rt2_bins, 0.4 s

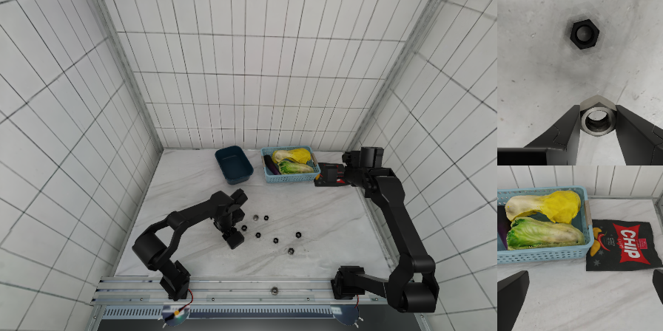R 350 -304 292, 77 0 -64, 1 -100 1, 86. L 195 145 52, -3 2 -100, -79 -61 1, 19. Camera -143 68 880, 66 -2 -75, 0 -100 2

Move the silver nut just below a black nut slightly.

0 128 128 128 128 128 128 0 133 136 117 126 126 127 255
